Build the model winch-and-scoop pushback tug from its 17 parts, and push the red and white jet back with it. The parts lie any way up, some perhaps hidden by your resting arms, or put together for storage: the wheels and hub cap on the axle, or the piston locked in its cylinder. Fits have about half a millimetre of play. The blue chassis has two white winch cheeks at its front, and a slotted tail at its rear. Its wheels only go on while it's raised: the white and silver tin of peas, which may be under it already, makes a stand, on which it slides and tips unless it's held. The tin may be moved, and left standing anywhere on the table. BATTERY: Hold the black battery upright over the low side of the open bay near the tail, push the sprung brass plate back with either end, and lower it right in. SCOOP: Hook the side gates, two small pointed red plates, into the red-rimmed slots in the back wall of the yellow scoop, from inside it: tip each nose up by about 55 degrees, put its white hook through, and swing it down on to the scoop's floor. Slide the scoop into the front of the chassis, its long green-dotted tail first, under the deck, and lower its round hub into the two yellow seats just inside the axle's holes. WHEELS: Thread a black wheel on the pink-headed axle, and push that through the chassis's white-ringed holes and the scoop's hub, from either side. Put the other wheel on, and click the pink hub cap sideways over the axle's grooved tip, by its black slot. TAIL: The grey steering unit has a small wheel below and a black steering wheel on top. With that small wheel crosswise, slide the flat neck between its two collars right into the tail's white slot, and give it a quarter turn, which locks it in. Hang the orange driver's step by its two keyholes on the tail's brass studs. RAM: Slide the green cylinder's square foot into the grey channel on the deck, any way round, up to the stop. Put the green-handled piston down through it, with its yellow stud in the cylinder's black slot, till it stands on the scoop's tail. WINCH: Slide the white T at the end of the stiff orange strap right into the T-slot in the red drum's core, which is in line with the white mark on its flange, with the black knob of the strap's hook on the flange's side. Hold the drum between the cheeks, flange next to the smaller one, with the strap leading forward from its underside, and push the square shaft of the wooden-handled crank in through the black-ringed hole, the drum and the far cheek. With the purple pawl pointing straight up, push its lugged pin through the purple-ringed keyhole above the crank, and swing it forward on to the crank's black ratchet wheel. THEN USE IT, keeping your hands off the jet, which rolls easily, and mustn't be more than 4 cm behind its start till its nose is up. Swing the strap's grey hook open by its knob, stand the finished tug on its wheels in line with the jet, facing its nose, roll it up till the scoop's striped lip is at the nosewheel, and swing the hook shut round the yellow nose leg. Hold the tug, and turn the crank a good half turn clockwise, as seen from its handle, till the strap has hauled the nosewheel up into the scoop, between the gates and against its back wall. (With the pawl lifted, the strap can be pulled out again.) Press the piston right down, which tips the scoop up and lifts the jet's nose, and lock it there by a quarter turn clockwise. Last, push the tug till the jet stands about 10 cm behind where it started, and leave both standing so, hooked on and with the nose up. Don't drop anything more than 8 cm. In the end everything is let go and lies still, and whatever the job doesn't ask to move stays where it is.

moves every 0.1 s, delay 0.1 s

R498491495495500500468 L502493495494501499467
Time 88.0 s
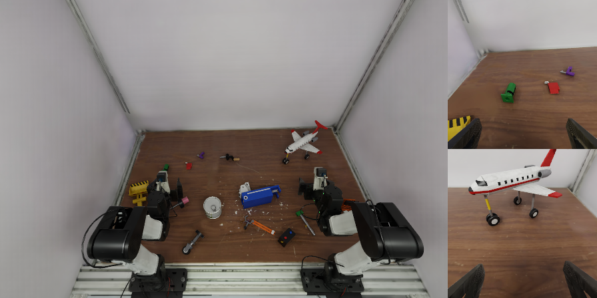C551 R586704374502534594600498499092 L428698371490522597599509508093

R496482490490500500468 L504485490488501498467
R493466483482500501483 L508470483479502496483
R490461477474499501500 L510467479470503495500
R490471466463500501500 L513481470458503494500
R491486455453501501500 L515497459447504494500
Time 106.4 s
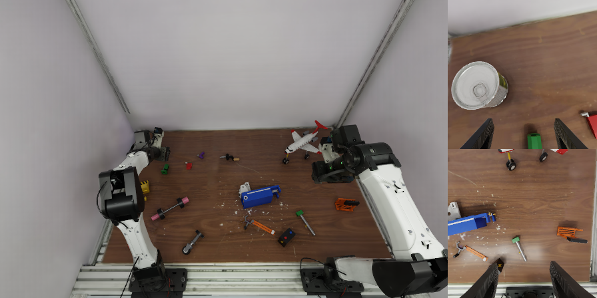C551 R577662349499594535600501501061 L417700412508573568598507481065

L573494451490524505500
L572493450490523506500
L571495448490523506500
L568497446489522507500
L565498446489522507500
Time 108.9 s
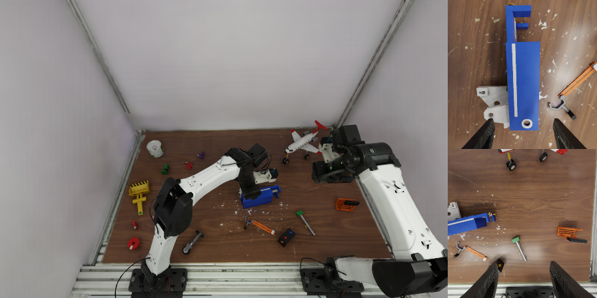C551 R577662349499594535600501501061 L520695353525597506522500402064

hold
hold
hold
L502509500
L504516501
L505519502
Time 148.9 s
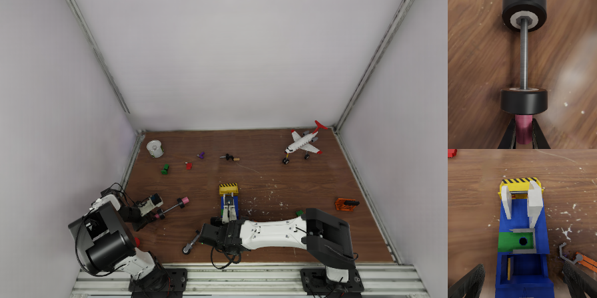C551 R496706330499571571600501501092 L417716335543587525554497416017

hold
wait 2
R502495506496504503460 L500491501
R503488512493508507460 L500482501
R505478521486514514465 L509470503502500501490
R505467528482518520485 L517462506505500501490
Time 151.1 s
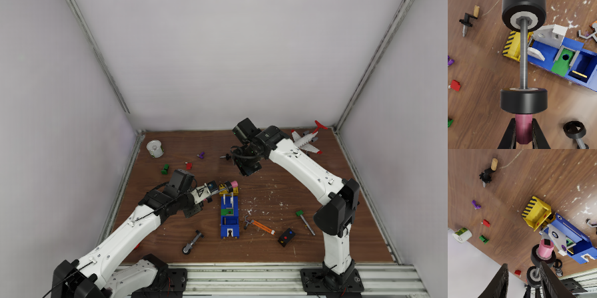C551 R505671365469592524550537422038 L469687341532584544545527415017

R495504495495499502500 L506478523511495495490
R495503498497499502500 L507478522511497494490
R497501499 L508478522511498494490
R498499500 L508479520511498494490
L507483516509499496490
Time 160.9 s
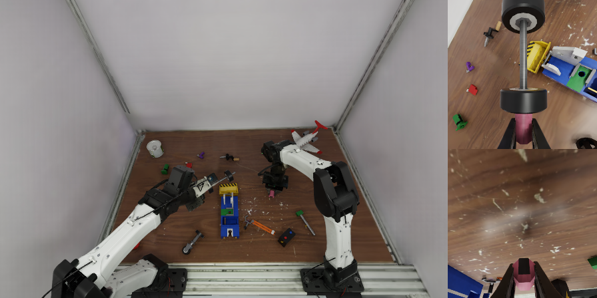C551 R542713359494598480597501475023 L471682347534577554551534421017

R502499499
R501499498
R500499498
R500499498
R500499498
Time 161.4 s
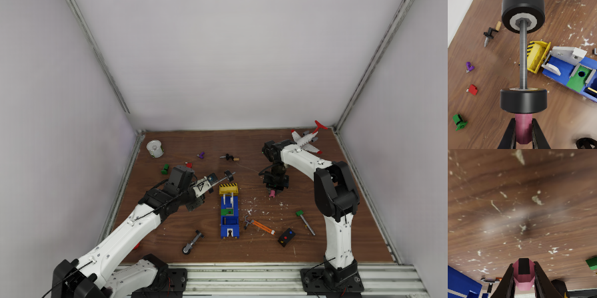C551 R543713359494598479597501475023 L471682347534577554551534421017

hold
hold
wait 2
R499505500
R499510500
R499514500
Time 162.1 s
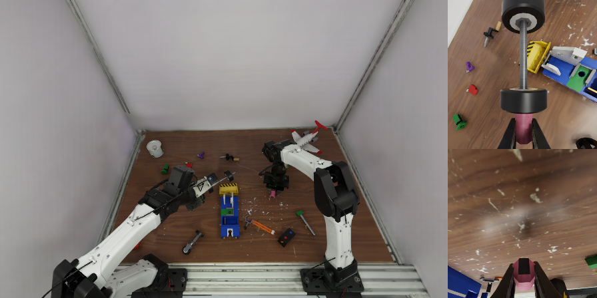C551 R543714358494597478597500475023 L471682347534577554551534421017

R498514503
R497514505
R497512505
R498512504
R498512504
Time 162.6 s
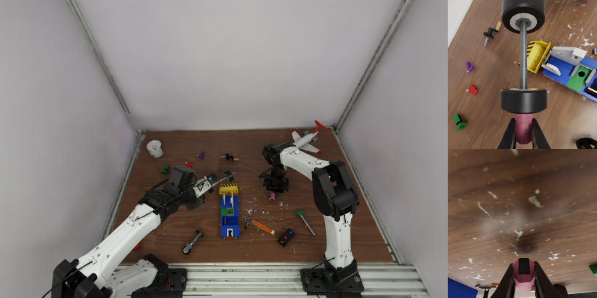C551 R544717358494597478597500475023 L471682347534577554551534421017

R498512504
R497510504
R497507504
R498505504
R498504504
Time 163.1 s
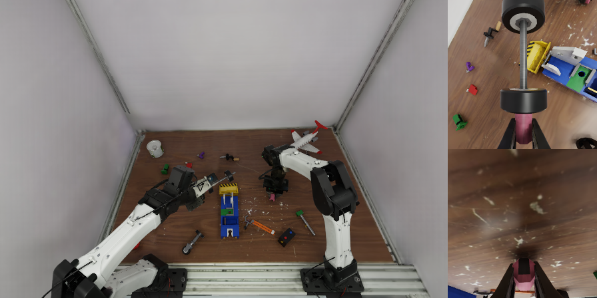C551 R544719358494597478597500475023 L471682347534577554551534421017

R498504503
R498504503
R499503502
hold
hold
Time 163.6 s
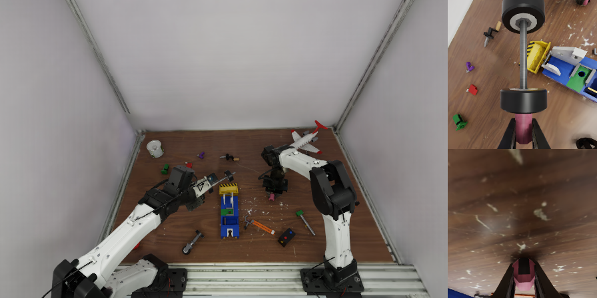C551 R543720359494598479597500475023 L471682347534577554551534421017

hold
R500500500501500500524
R500500500501500500524
R500500500501500500520
hold
hold
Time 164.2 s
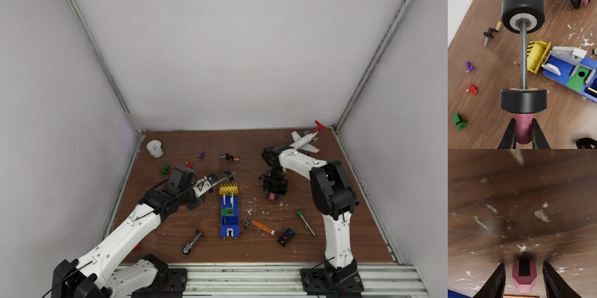C551 R543721359494598479597501474045 L471682347534577554551534421017

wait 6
R501491502
R501482503
R498468506499501501500
R494455509499503503500
R480446508498509508521
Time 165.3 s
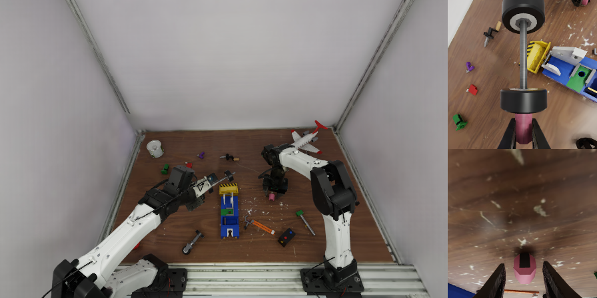C551 R543717360493598480597501474045 L471682347534577554551534421017

R470446502494515513521
R456445496491520518511
R446445494489524522500
R439445493487526525500
R434445493487527526500
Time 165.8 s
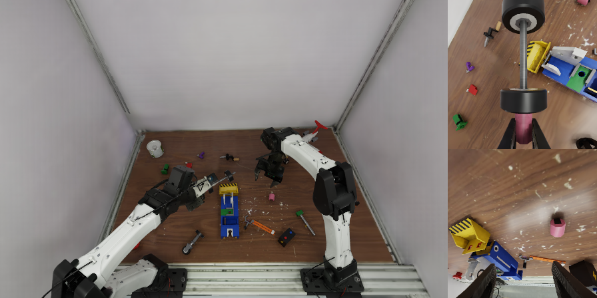C551 R528696365469594482586519452066 L471682347534577554551534421017

R433444495487528527500
R433443498488528527500
R441444501491525525500
R448444504495521523500
R465455506499514518500
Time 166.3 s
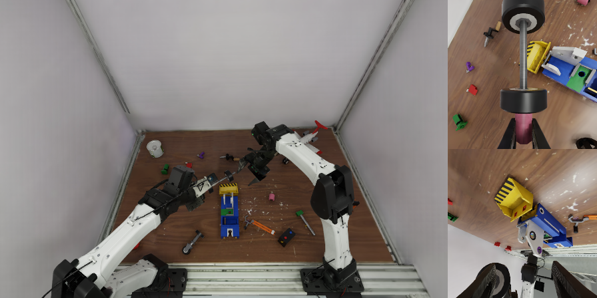C551 R509684363445581483562527427066 L471682347534577554551534421017

R478467505500508512500
R488479503500504508500
R492485501501501506500
R492485501502500506500
R493486500502499505500
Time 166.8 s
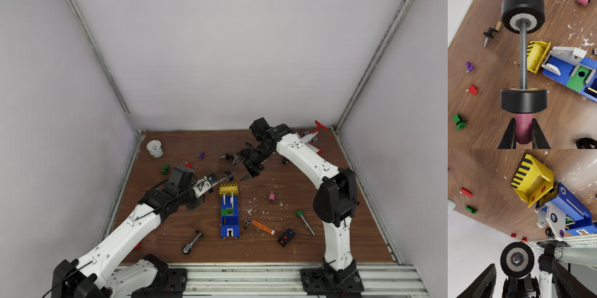C551 R503678364436576487552530420066 L471682347534577554551534421017

R495487499502499504500
R496489499502499503500
R497490500502499502500
R498492501
R499496501
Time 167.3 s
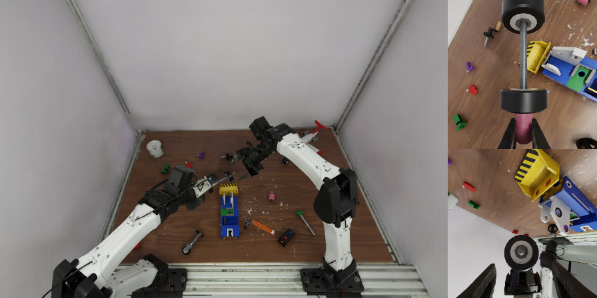C551 R501675364433574488551533420066 L471682347534577554551534421017

hold
R501502499
R501502499
R501502499
R501502499
R501502499
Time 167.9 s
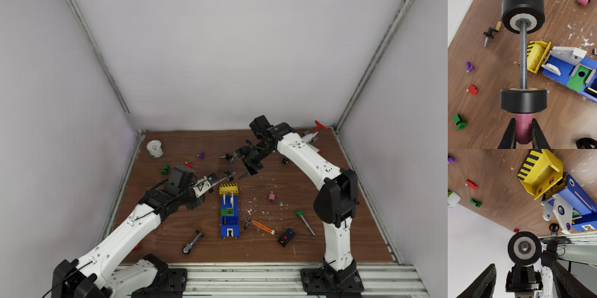C551 R501674364433573488551534421066 L471682347534577554551534421017

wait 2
R496507500
R492511499500499501500
R489514499
R490516500
R491514502
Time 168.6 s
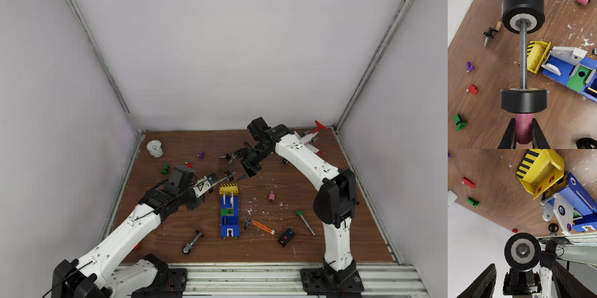C551 R499675363433573487552534422066 L471682347534577554551534421017

R493512503
R494513503
R494514503
R493515502
R494514502
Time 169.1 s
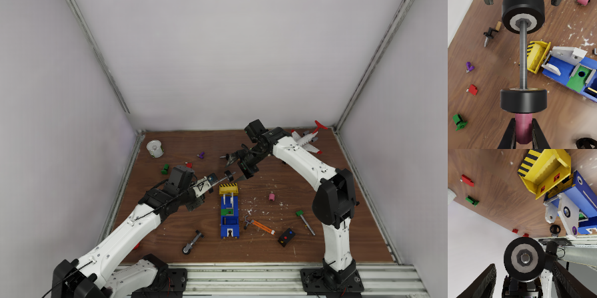C551 R497677363432572488552535422066 L471682347534577554551534421017

R496514502
R498513503
R499512503
R499512503
R500512503498502499494
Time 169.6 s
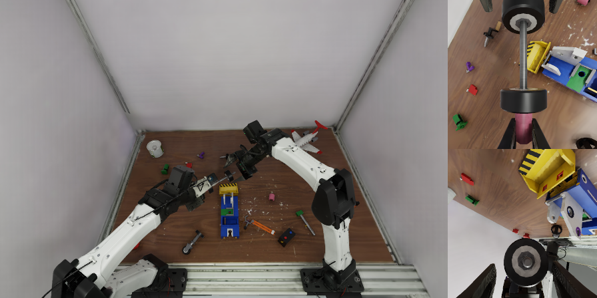C551 R496678362432572488552536422066 L471682347534577554551534421017

R500511502498501499494
R500509502499501499488
R500506503499501499488
R500506502499501499488
R501505501499500499488
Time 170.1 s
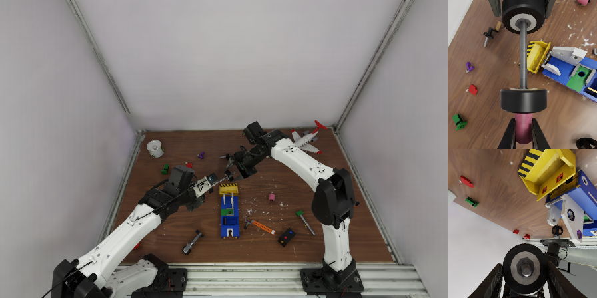C551 R495679363432572488551535421050 L470682347534577554551534421017

R501503501500500499488
R501503501500500499488
R501503501500500499494
R501503501500500499494
R501502501500500499494
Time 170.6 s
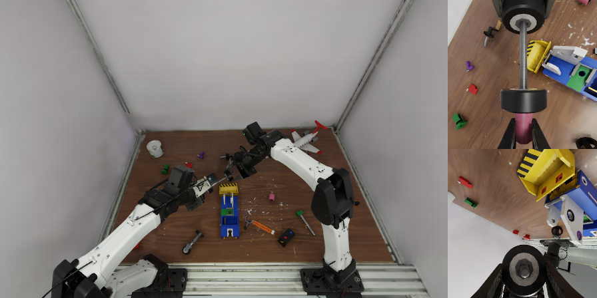C551 R495680363432572487551534421048 L470682347533577554551533421017

R501502501500500500504
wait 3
R502500501
R504500503
R508499504
R511499506
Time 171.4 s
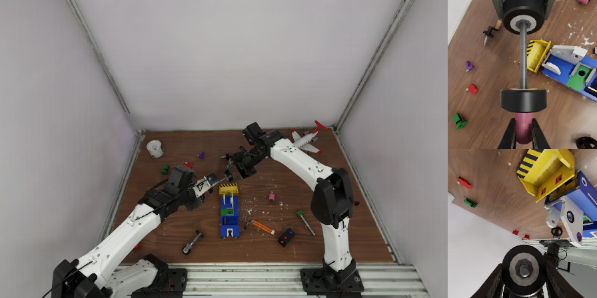C551 R495681363432572487551534421048 L470682347533577554551533421017

R514499508
R515498508
R516496508
R517495508
R518495509
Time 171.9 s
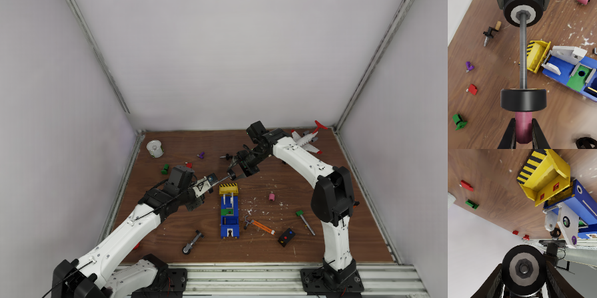C551 R499681365432572487551534421048 L470682347534577554551533421017

R516494508
R514494506
R511493503
R509491502
R507489502
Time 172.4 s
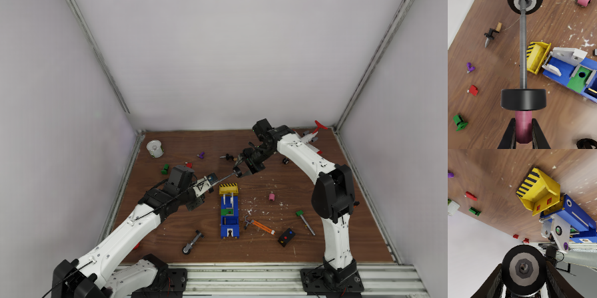C551 R505683369433573487551533420048 L471681348534577555551534421017

R507487503 L499501498
R505488501 L499501498
R503488500 L499501499
R500488498 L499501499
R499488498 L499501499
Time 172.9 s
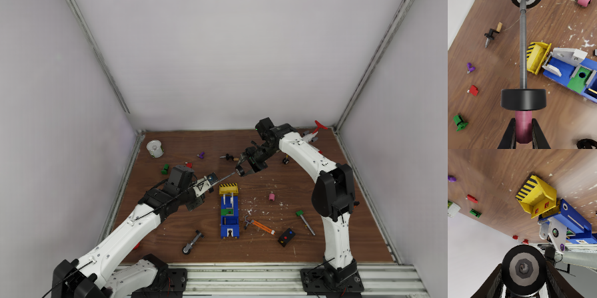C551 R507683370434574487551533421048 L471681348534577555551534421017

R499488499 L499501499
R499488499 L498501499
R499489499 L498501499
R499492498
R499495498
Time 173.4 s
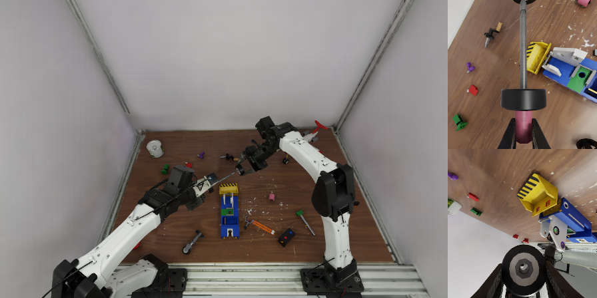C551 R507681370433573487552533421048 L471682348534577554551534421017

R499496498
R499496499
R499497500
R500497500
R500497500
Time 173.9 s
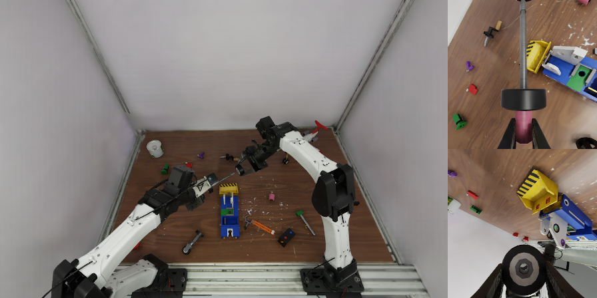C551 R507680370432572486551533421048 L470682347534577554551533421017

R500498500
R500498500
R500498500
R500498500
R500498500
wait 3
R508503498504500494500
R517509496508499489500
R531518491514499480500
R541527489519498473500
R548532490523497468500
R549534494526496465500
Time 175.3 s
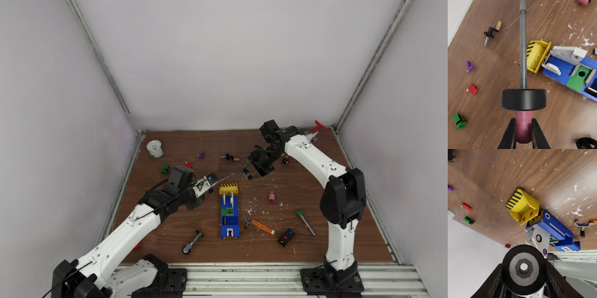C551 R516684366445584494557533425048 L470682347534577554551533421017

R549535496527496464500
R551535499528497463500
R553533502529497463500
R554531504530497462500
R553528505530497462500
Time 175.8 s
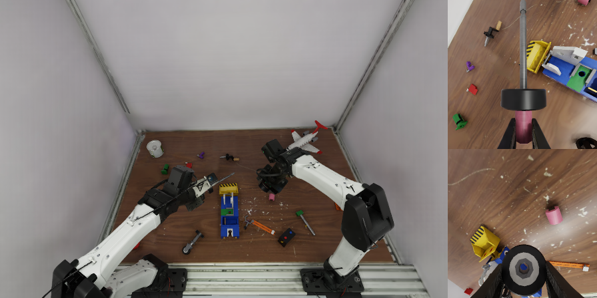C551 R534697358482597517574525438048 L470682347534577554551533421017

R553526506531498463500
R553523507531498463500
R553520507531499464500
R545512510529499468500
R538506511527500473500
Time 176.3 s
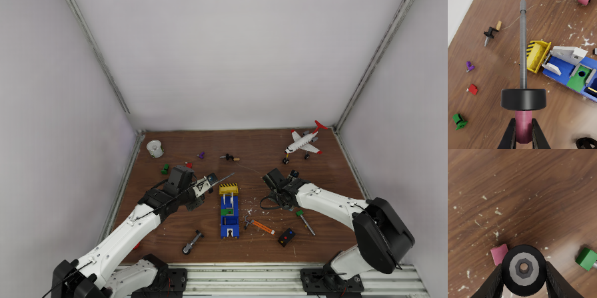C551 R553711353519588544586507449048 L470682347534577554551533421017

R524496514521501481500
R514491514516501488500
R507489512512501493500
R507493507508501494500
R508497503505502494500
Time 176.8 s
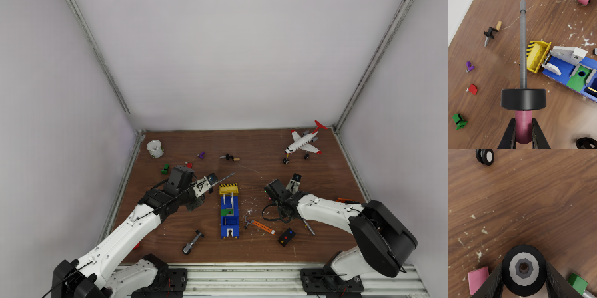C551 R559712356530575559588503452048 L470682347534577554551533421017

R508499501504502494500
R507500500503502495500
R505501499502501496500
R503500500
hold
